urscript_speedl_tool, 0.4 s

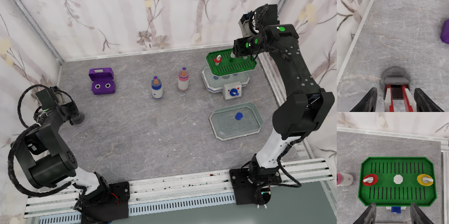R 280 610 607, -14 80 58, 97 1 23, 48. L -467 791 425, -24 82 52, 91 0 41, 50. Camera 872, -2 89 47, 100 2 0

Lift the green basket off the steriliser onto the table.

speedl(in_tool([0.106, 0.020, 0.084, -0.02, 0.13, -0.02]), a=5) # right
rq_move(129) # right
speedl(in_tool([0.000, 0.000, 0.000, 0.00, -0.01, 0.00]), a=5) # left
rq_move(123) # left
